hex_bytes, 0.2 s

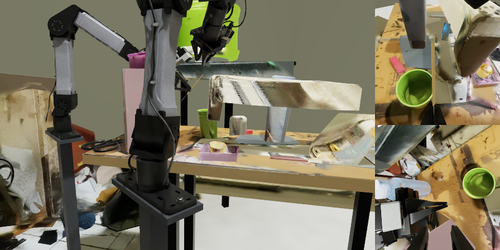R 47 -35 898, -20 75 64, 67 58 -47, 28. L 1 61 940, 82 47 -34, -35 -7 -93, 2. Camera 238, 0 20 98, 100 -1 0

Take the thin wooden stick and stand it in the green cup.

8058028018048007FEB3A7FC7FE7FD8018007F5FFF
